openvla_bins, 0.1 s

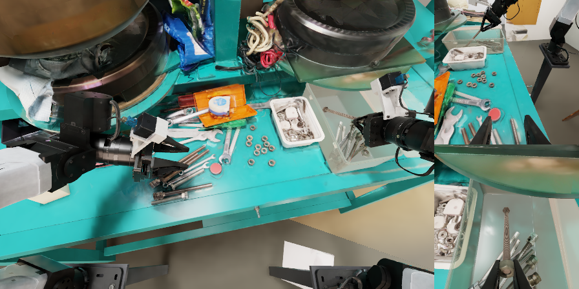R 360 -58 534, -11 -28 95, 98 -18 6, 16. L -72 28 445, 95 13 28, 2 87 -49, 37. Camera 551, 0 -47 -88

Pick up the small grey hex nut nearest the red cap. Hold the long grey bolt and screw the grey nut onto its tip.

128 131 129 125 128 128 0 128 128 128 128 128 128 102
